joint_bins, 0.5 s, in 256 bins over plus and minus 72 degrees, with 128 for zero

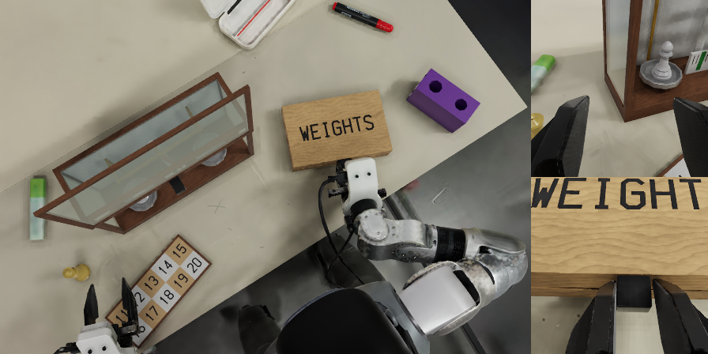R joints 5 -49 31 -43 62 8 -70, 228 -197 39, 77 -29 -56, -36 -93 -1, 18. L joints 30 55 28 -24 -56 7 -23, 260 250 131, 91 -34 -21, -35 -94 1, 46. Camera 151 26 952, 15 -10 -98, -54 -84 0

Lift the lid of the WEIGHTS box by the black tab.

126 124 124 122 115 125 126 37 128 128 128 128 128 128 128 143
